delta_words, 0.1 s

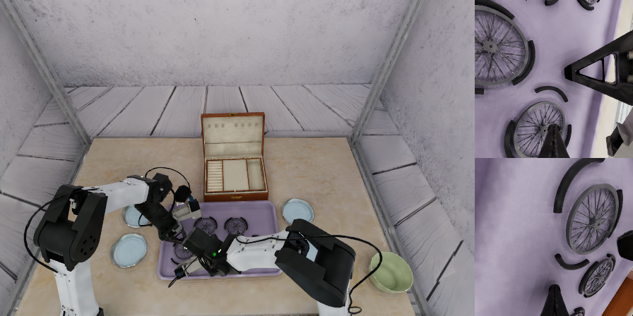R -82 852 356, -24 85 46, -45 -52 72, 0. L -155 828 377, 58 75 -31, 32 -57 -76, 0. Camera 869, 1 75 66, 100 -1 0

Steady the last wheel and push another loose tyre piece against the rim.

R left 11 up 13 away 8 tipaway 2 tipleft 3 L left 1 tipleft 1
